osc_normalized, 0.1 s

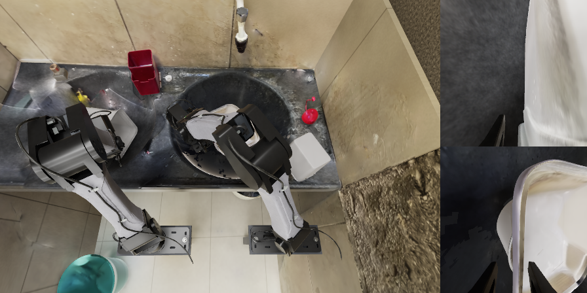R 350 30 -35, 37 -29 -88, 44 -78 44, 35. L 304 431 -77, 19 54 -82, 91 -40 -5, 25. Camera -5 14 701, 40 -2 -92, -1 -100 2

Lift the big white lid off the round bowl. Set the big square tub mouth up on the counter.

[0.000, 0.000, 0.000, 0.000, 0.000, 0.000, 0.45, 0.000, 0.000, 0.000, -0.002, 0.005, -0.002, 0.84]
